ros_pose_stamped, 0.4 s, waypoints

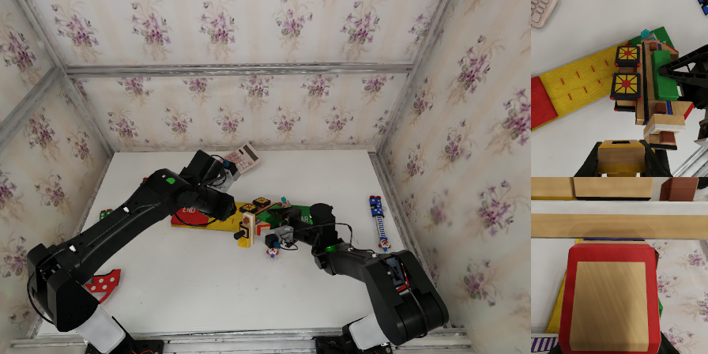R 332 -89 134, 54 79 -29, 50 -3 87, 52. L 316 32 219, 35 -40 -85, -54 -83 18, 32. Camera -126 -59 878, 65 -2 -76, -2 -100 1
right_pose: {position: {x: 0.3324, y: -0.0890, z: 0.1339}, orientation: {x: 0.399, y: 0.696, z: 0.595, w: 0.047}}
right_gripper: {position: 0.0518}
left_pose: {position: {x: 0.3155, y: 0.0318, z: 0.2195}, orientation: {x: 0.928, y: -0.250, z: 0.229, w: 0.157}}
left_gripper: {position: 0.0316}

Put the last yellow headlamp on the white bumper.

right_pose: {position: {x: 0.3324, y: -0.0889, z: 0.1340}, orientation: {x: 0.399, y: 0.696, z: 0.595, w: 0.047}}
right_gripper: {position: 0.0106}
left_pose: {position: {x: 0.2608, y: 0.0183, z: 0.2225}, orientation: {x: 0.940, y: -0.261, z: 0.137, w: 0.174}}
left_gripper: {position: 0.0000}
